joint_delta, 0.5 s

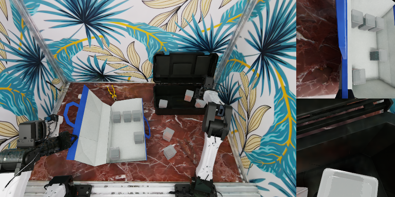R joints -13 131 103 -22 4 5, 574 -446 56, 58 -21 -78, -33 -95 1, 54. L joints 3 39 59 -70 22 -18, 177 248 245, 60 -34 -73, 7 -88 47, 5. Camera -111 -66 884, 62 -1 -78, 0 -100 1

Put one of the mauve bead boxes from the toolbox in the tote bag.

R502461555400501502487 L500500500500500500495
